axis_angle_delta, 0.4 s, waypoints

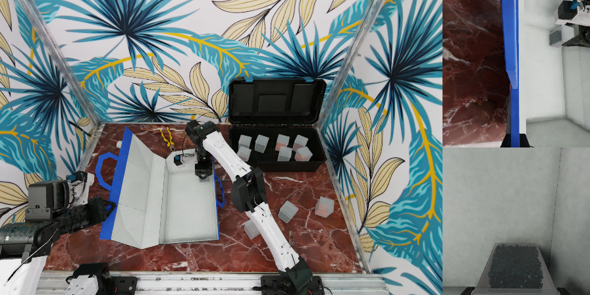R 415 2 64, 0 10 -100, 100 7 0, 62. L 177 248 245, 60 -34 -73, 7 -88 47, 5. Camera -111 -66 884, 62 -1 -78, 0 -100 1

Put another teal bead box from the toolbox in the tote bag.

right position: 0.6 -1.8 10.2; rotation: 0.75 -0.62 -0.24 14.7; gripper: 6.1
left position: 0.0 0.0 0.0; rotation: -0.20 0.33 0.92 0.1; gripper: 0.0
